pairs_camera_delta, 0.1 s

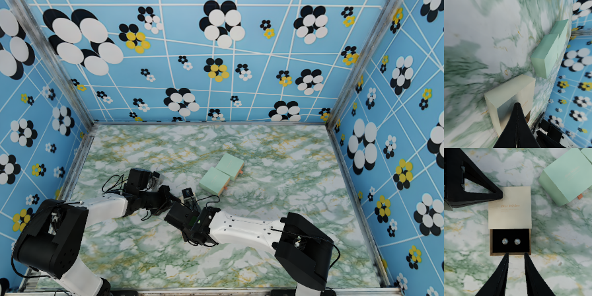R -87 254 847, -16 19 97, 95 -25 21, 25. L -163 197 927, 69 18 70, 63 -62 -47, 0. Camera 905, 1 -61 -80

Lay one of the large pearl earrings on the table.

R: position x=-3 y=+3 z=+15 rotation rx=-3.6 ry=+1.5 rz=-2.5 grip=-1 | L: position x=-4 y=+8 z=+4 rotation rx=-2.0 ry=-1.5 rz=-0.1
